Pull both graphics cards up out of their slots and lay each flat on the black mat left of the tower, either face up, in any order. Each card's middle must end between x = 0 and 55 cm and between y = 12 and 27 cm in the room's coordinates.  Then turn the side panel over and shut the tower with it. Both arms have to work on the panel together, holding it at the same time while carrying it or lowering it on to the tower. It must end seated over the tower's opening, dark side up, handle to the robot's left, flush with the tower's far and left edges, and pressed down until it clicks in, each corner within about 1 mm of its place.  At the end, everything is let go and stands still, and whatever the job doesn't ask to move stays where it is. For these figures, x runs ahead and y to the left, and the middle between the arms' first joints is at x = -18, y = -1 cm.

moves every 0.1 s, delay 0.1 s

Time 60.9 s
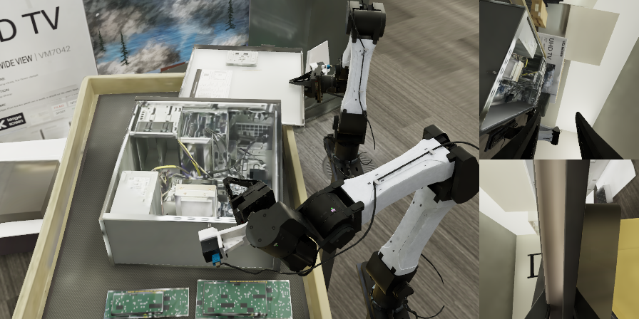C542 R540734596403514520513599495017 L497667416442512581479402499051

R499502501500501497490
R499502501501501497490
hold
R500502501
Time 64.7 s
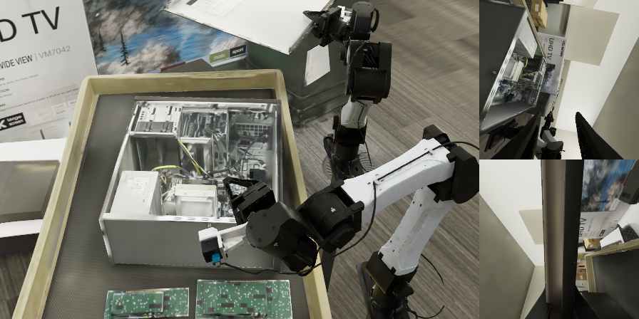C542 R546674599424491564491600503016 L497667416442512581479402499051

R502369431558506516490
R505375431558508517490
R508383432557510517490
R511389432556512517490
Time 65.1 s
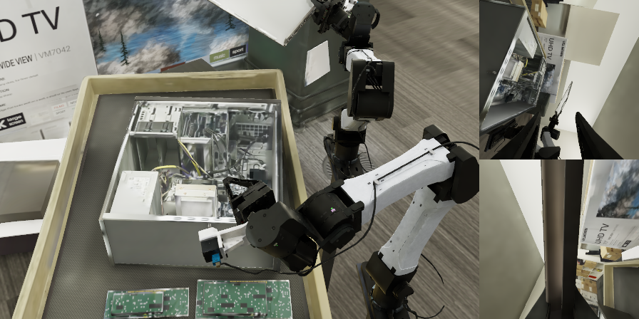C542 R546658592430471565480596522016 L497667416442512581479402499051

R514396431554513517490
R517399429554514516490
R519401426555515516490
R520401421556516516490
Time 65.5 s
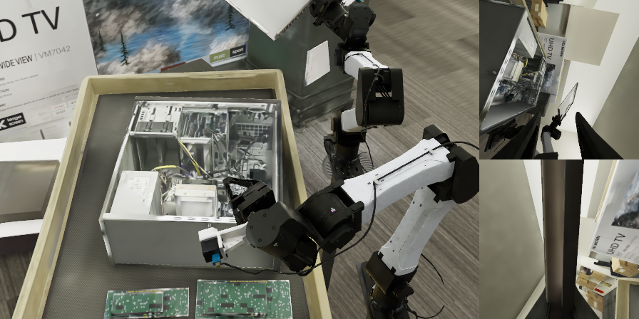C542 R545647589440454565475589539016 L497667416442512581479402499051

R521403417556515515490
R523403413556514515490
R525403409556513515490
R526404407556512516490
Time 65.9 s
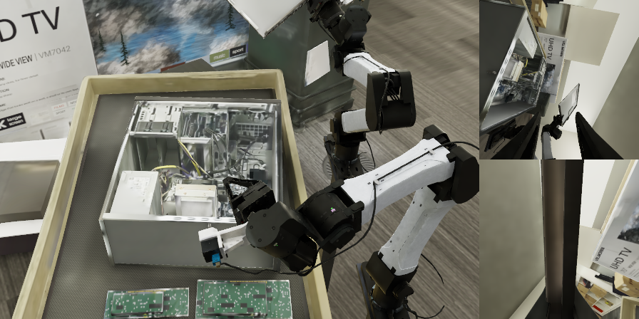C542 R545643587449446567479583551016 L497667416442512581479402499051

R528403401558512517490
R531402395560513517490
R535400389561513518490
R539399384562513519490
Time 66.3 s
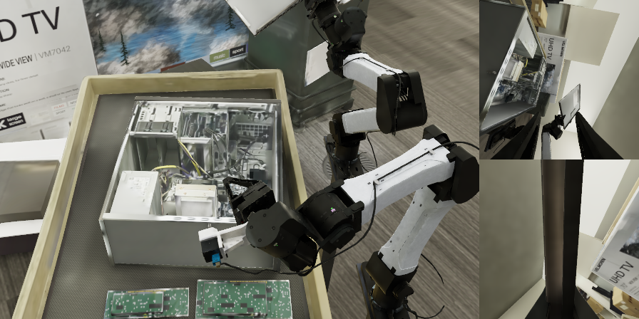C542 R544639584456440567487578562016 L497667416442512581479402499051

R543399378563513520490
R546399374564514521490
R550400370565515521490
R555401368566515521490
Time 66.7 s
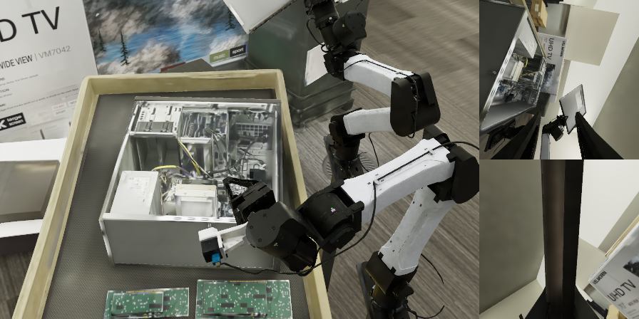C542 R543632576463430561498566575016 L497667416442512581479402499051

R561403364567518521490
R566405361567519522490
R567410360567520522490
R569419364566521521490
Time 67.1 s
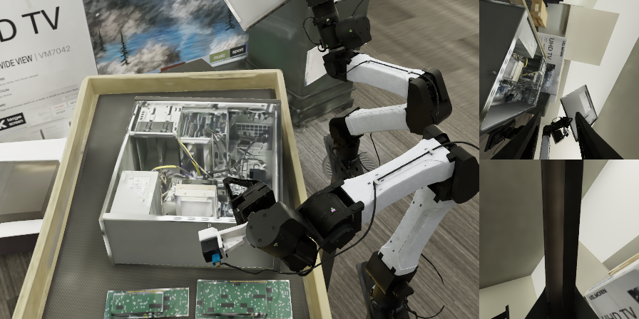C542 R542624564466420549511548587016 L497667416442512581479402499051

R567432374563523521490
R560447385560524519490
R540467401554524513490
R530478414550525511490
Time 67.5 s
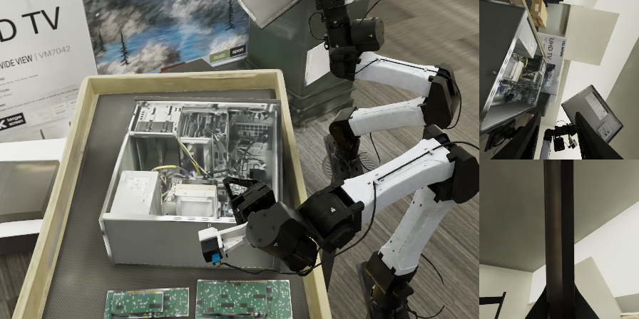C542 R547611540471406518524512596016 L497667416442512581479402499051

R517489425545524509490
R506498434542524506490
R493509440539523502490
R482519446537523498490
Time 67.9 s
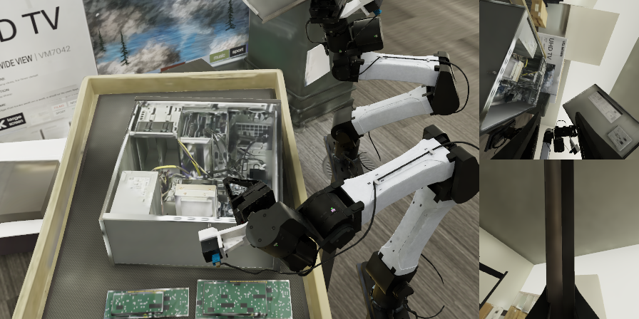C542 R542611521464408487540472587016 L497667416442512581479402499051

R474526452535521495490
R471527457533520494490
R475525461531518495490
R482518465528517499490
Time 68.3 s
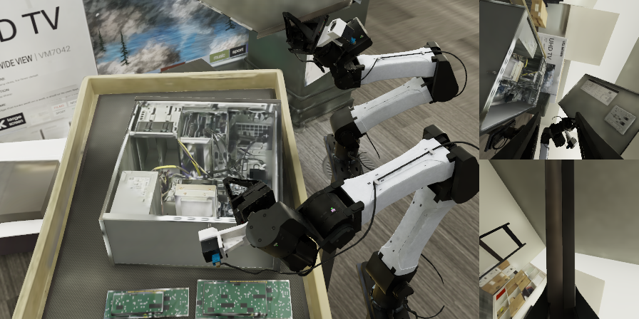C542 R522630507436430469537436567016 L497667416442512581479402499051

R491509469526515503490
R501492475524515510490
R507475481522514515490
R505465484519513517483
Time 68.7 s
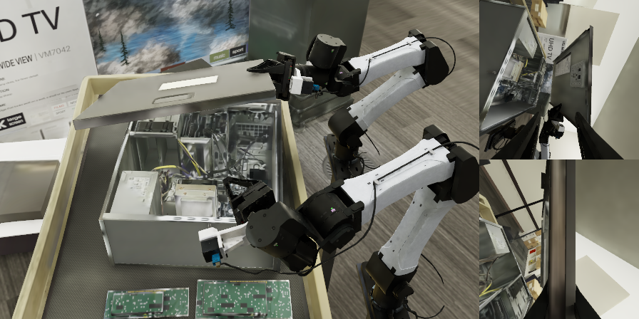C542 R504663492412478458507406534018 L497667416442512581479402499051

R502447491515515522482
R492441500506519519482
R489431507499520519490
R488434509498517518490
